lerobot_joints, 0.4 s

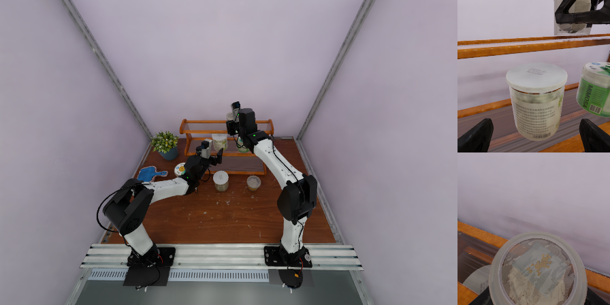R joints 26 111 109 -16 2 0, 546 -71 318, 88 34 -31, 36 -93 1, 61. L joints -34 105 56 51 -11 0, 461 31 216, 92 -39 2, -39 -92 -1, 89. Camera -51 -62 780, 64 2 -77, 0 -100 -2
{"right_j1.pos": 26.1, "right_j2.pos": 111.3, "right_j3.pos": 109.0, "right_j4.pos": -16.0, "right_j5.pos": 2.0, "right_j6.pos": 0.5, "right_grip.pos": 67, "left_j1.pos": -33.8, "left_j2.pos": 104.6, "left_j3.pos": 55.6, "left_j4.pos": 50.6, "left_j5.pos": -11.1, "left_j6.pos": 0.2, "left_grip.pos": 99}

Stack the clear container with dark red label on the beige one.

{"right_j1.pos": 26.6, "right_j2.pos": 104.8, "right_j3.pos": 108.3, "right_j4.pos": -20.9, "right_j5.pos": 2.4, "right_j6.pos": 0.8, "right_grip.pos": 59, "left_j1.pos": -33.6, "left_j2.pos": 106.3, "left_j3.pos": 58.2, "left_j4.pos": 47.9, "left_j5.pos": -12.1, "left_j6.pos": 0.2, "left_grip.pos": 100}
